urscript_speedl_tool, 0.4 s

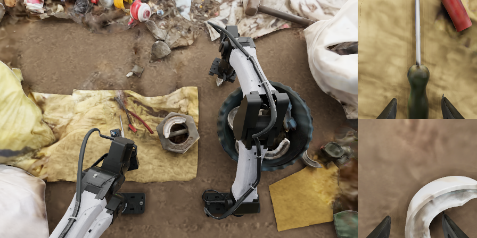R 195 692 368, 7 99 13, 93 -2 -36, 60. L -188 685 28, -8 94 32, 98 1 22, 52. Camera 710, 2 97 25, 100 -2 0

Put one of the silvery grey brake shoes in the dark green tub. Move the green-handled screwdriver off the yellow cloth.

speedl(in_tool([-0.001, 0.000, 0.003, 0.00, 0.00, 0.00]), a=5) # right
rq_move(100) # right
speedl(in_tool([-0.001, 0.000, 0.001, 0.00, 0.00, 0.00]), a=5) # left
rq_move(122) # left
